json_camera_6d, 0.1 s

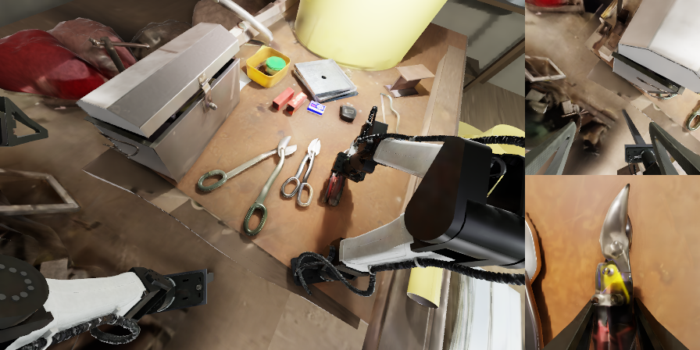R 290 -13 661, 3 18 98, 91 41 -10, 49. L -426 -69 293, -13 -1 99, 99 -6 13, 94. Camera 574, 10 -45 -89
{"right": {"position": [0.290, -0.013, 0.661], "rotation": [0.422, -0.893, 0.156, 0.906, 0.410, -0.103], "gripper": 0.049}, "left": {"position": [-0.426, -0.069, 0.293], "rotation": [-0.062, -0.998, -0.017, 0.990, -0.064, 0.127], "gripper": 0.094}}

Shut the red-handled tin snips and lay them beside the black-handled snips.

{"right": {"position": [0.286, -0.007, 0.666], "rotation": [0.426, -0.887, 0.179, 0.905, 0.415, -0.093], "gripper": 0.007}, "left": {"position": [-0.426, -0.069, 0.293], "rotation": [-0.062, -0.998, -0.017, 0.990, -0.064, 0.126], "gripper": 0.094}}
